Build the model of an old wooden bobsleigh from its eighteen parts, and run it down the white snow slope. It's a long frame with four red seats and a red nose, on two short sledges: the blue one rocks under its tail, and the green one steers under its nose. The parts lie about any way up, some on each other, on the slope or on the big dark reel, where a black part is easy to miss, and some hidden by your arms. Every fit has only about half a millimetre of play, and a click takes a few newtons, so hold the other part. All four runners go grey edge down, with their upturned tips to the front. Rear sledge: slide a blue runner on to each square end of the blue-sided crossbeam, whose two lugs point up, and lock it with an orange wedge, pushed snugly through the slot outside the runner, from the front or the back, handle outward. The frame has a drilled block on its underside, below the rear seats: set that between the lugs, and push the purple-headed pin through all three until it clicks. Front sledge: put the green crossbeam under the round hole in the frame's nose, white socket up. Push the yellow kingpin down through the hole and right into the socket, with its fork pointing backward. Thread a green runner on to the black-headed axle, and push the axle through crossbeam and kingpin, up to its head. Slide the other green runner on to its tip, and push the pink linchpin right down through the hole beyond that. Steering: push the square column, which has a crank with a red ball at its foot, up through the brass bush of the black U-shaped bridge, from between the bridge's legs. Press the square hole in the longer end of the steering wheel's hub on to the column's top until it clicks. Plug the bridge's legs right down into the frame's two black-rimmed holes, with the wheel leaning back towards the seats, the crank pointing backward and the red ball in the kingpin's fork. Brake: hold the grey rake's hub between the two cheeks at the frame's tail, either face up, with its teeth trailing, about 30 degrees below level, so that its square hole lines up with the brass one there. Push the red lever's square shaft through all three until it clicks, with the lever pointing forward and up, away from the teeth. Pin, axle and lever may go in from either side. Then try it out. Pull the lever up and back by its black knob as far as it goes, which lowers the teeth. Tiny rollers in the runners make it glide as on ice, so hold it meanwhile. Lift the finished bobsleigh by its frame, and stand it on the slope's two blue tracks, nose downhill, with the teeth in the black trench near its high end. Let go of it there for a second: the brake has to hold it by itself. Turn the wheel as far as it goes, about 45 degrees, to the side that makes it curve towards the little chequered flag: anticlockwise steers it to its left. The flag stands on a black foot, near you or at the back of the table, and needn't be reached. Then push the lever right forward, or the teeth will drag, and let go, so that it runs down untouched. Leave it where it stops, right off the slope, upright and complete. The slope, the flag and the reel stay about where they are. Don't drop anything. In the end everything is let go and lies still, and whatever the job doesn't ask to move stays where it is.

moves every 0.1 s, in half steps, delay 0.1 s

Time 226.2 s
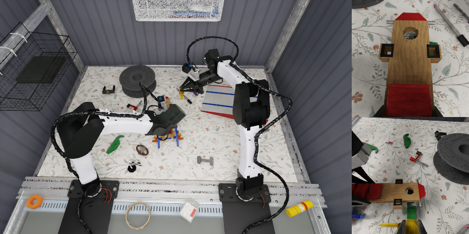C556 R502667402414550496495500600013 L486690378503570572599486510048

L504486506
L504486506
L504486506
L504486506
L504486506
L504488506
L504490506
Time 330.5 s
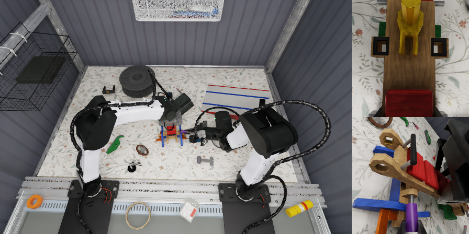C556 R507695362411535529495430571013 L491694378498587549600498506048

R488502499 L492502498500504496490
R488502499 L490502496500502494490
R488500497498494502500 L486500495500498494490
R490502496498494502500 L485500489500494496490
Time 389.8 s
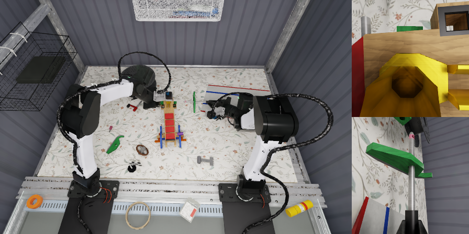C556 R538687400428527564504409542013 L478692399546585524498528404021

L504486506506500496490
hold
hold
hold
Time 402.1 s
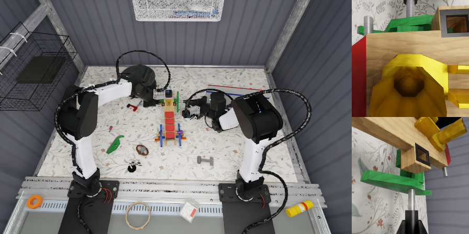C556 R509686400428528563503410543013 L479689401548583529498534406022

R482498499
R482498499
R480498499
R482498499
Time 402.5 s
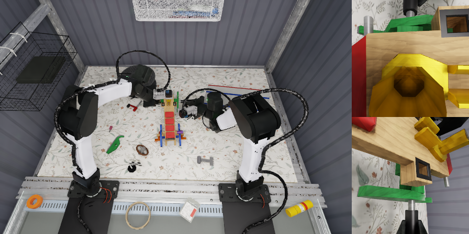C556 R506686400428528563503410543013 L479689401548583529498534406022

R486498499
R488498499
R488498499
R490498498
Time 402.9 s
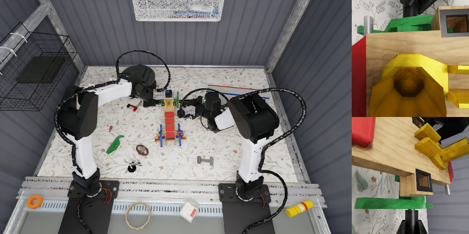C556 R504686400428528563503410543013 L479689401548583529498534406022

R490498498
R490498498
R490498498
R492498498
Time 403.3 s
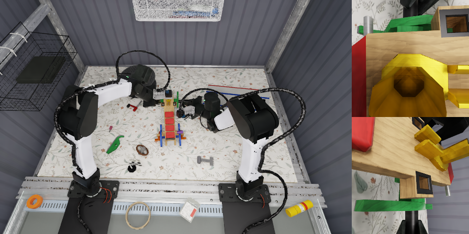C556 R504686400428528564503410543013 L479689401548583529499533406022

R492498498
R492498498
R494498498
R494498498 L504500498
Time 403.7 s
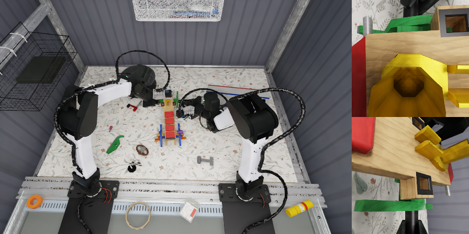C556 R503686400428528564503410543013 L478689401548583529499533406022

R496498498 L504500498
R496496498 L504500500
R496498498 L504500498
R496498498 L504500500
R496496498 L504500500
R498498498 L504500500
R498498498 L504500500
R498498498 L504500500
R498498498 L504500500
R498498498 L504500500
R504498500 L504500500
R510498502502500500490 L504500500
R510498502 L504498500
R510498502
R510498502
R510498502
R510498502
R510498502
R508498500
R506498500
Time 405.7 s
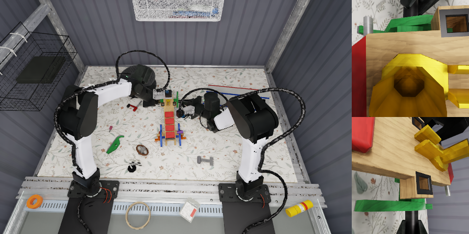C556 R503686400428528563503410543013 L479689401548583529499533406022

R506498500
R506500500
R506500500
R504498500
R504500500
hold
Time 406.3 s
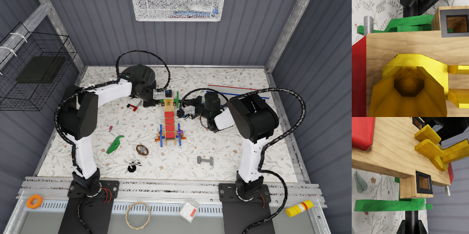C556 R504686400428528563503410543013 L479689401548583529499533406022

hold
hold
L498500502500500500523
L498500502500500500523
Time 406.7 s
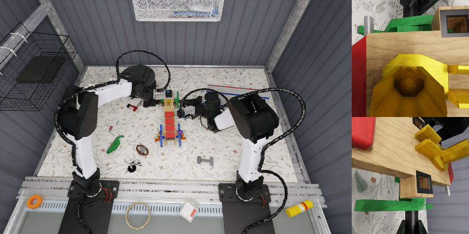C556 R504686400428527563503410543013 L479689401548583528499533406023

L498500502500500502519
L492504502
L492504502
L492504502
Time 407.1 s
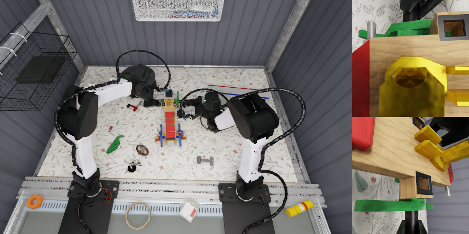C556 R504686400428527563503410543013 L480688401550582528498533406043

L494504502
L494504502
L494504502
L494506502
L494506502
L494506502
L494506502
L494506502
L496506500
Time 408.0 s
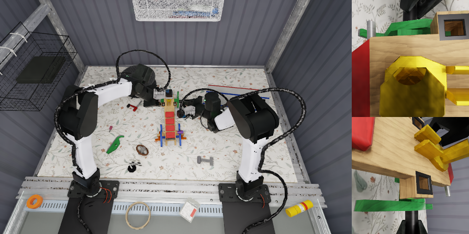C556 R504686400428527564503410543013 L479688401549582528498533406043

L496504500
L498504500
L498504498
L498504498
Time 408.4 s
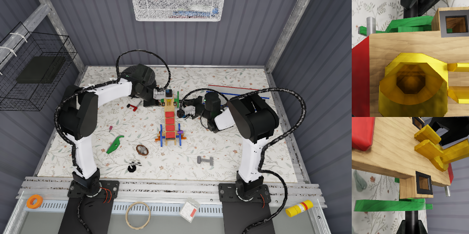C556 R504686400428527564503410543013 L479688401548583529498534406043

L498504498
L498504498
L500504498
L500504498
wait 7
L490490496
L480478493
L467456485
L463434480
L445418472502492496500
L434412465502486494500
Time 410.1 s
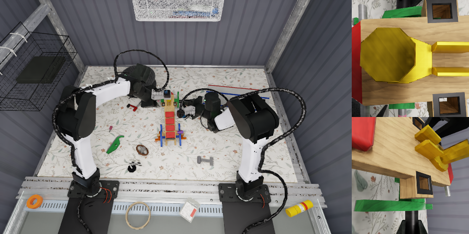C556 R504686400428528564503410543013 L476686399546585527498531405043

L438428463500484492500
R500500500496500502490 L436450453492478492500
R500500500492500502490 L432466447488474493500
R500500502488498503490 L425470441486470493500
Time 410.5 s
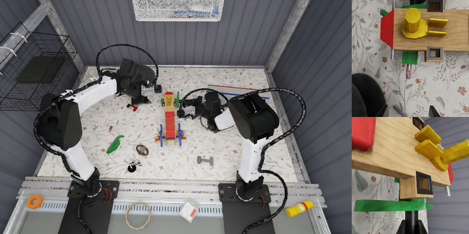C556 R504686400428528564503410543013 L466676395545583532506533406043

R500500502486498503490 L423468439488466491500
R498498504484498503490 L425468437490464490500
R496496502484498503490 L431476437488464491500
R496496502482498503490 L433484435488462491500
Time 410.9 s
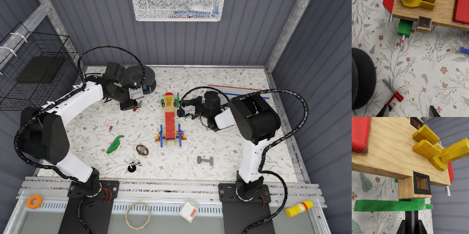C556 R504687399428531562503412548013 L456673387543584534520528406043

R496496504482496503490 L433492433488460491500
R496498504484496503490 L437498437488462493500
R498500504482498503490 L437500437488462493500
R500500502482498503490 L437506435490460492500
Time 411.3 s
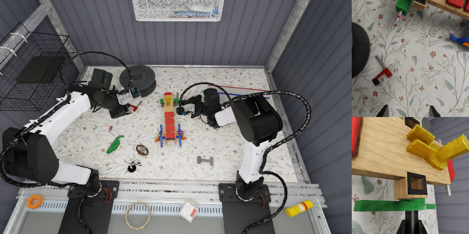C556 R503686400428536559502416555013 L445671376539584537539522410043

R500498502482498503490 L443510437490464492500
R500496502482498503490 L447514432490462492500
R500496502482498503490 L447518432490460490500
R500496502482498505490 L453522438488462493500
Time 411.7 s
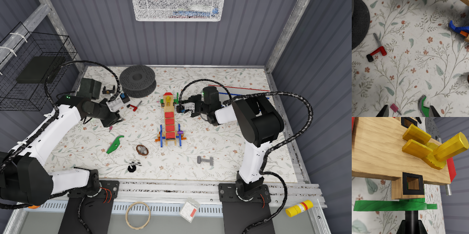C556 R503687400428541556502421561013 L437672367536584540554517418043

R500496502482498505490 L455528438488460493500
R502496502480498505490 L457534436488460491500
R500496502482498503490 L459536442490464492500
R500494502488498503490 L461540442490462492500
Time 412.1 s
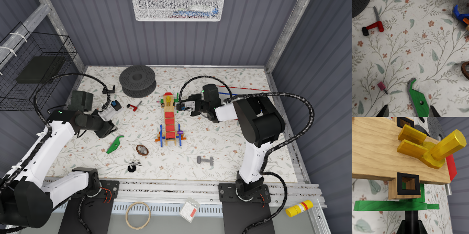C556 R504687400428545553502425567013 L430676357531585543569511428043

R500496500492498504490 L465546444490460490500
R500496500494498504490 L470546449490464492500
R500496500496496504490 L472548455490464492500
R500494500496496504490 L476548463492466492500
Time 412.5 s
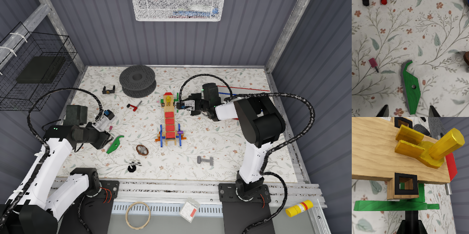C556 R504687400428546552503427569013 L426682349527585545580506441043

R498494502 L476550467492468492500
R498496502 L483546477496474494500
L489538488498480496500
L494534496500486498500
